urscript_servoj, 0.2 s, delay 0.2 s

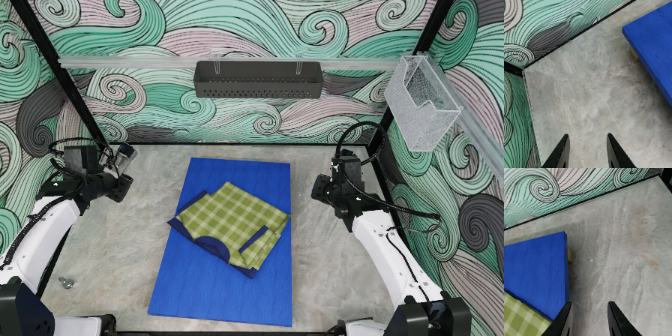R joints 7 74 60 -28 2 22, 375 -265 220, 74 5 -67, -17 -95 -25, 34. L joints 3 78 66 -33 7 31, 390 306 229, 71 -8 -70, -38 -88 -28, 35. Camera -117 -55 885, 64 0 -77, 0 -100 1
servoj([0.1247, 1.2967, 1.0444, -0.4942, 0.0420, 0.3846]) # right
rq_move(161) # right
servoj([0.0592, 1.3649, 1.1565, -0.5701, 0.1243, 0.5325]) # left
rq_move(159) # left

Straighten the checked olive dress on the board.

servoj([0.3524, 1.3646, 1.2166, -0.8333, 0.2245, 0.7288]) # right
rq_move(162) # right
servoj([0.0508, 1.4557, 1.3434, -0.8943, 0.2466, 0.9025]) # left
rq_move(161) # left
